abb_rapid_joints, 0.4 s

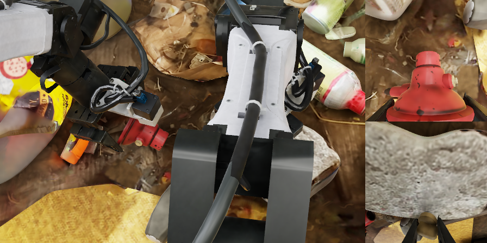R joints 15 118 92 -68 0 39, 363 -68 100, -6 -1 -100, -40 -92 3, 23. L joints 7 115 71 -47 25 100, 354 142 48, 4 -42 -91, -100 3 -6, 85. Camera 55 -174 781, 40 28 -87, 41 -90 -10
T_ROB_R: MoveAbsJ [15.2,118.2,92.1,-67.7,-0.2,38.9], vmax, fine, tool0;
T_ROB_R: g_MoveTo 23.5;
T_ROB_L: MoveAbsJ [6.8,115.3,71.2,-47.2,25.3,100.0], vmax, fine, tool0;
T_ROB_L: g_MoveTo 84.5;

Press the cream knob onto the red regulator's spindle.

T_ROB_R: MoveAbsJ [7.5,110.8,99.5,-73.9,-14.3,33.7], vmax, fine, tool0;
T_ROB_R: g_MoveTo 0.0;
T_ROB_L: MoveAbsJ [2.5,111.8,86.1,-64.4,25.3,78.7], vmax, fine, tool0;
T_ROB_L: g_MoveTo 43.2;
